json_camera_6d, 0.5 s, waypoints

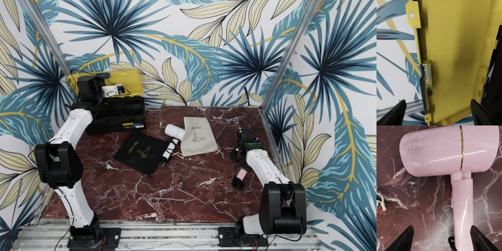R 257 175 896, 16 34 93, 76 56 -34, 66. L -420 -201 903, -13 -57 81, 0 82 58, 80. Camera 886, 2 -62 -78
{"right": {"position": [0.257, 0.175, 0.896], "rotation": [0.634, -0.754, 0.172, 0.757, 0.559, -0.337], "gripper": 0.066}, "left": {"position": [-0.420, -0.201, 0.903], "rotation": [0.991, -0.078, 0.106, 0.003, 0.817, 0.576], "gripper": 0.080}}

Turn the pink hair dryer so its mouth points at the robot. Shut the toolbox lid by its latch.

{"right": {"position": [0.267, 0.191, 0.889], "rotation": [0.638, -0.747, 0.188, 0.743, 0.531, -0.408], "gripper": 0.067}, "left": {"position": [-0.427, -0.234, 0.904], "rotation": [0.989, -0.102, 0.108, 0.005, 0.750, 0.662], "gripper": 0.080}}
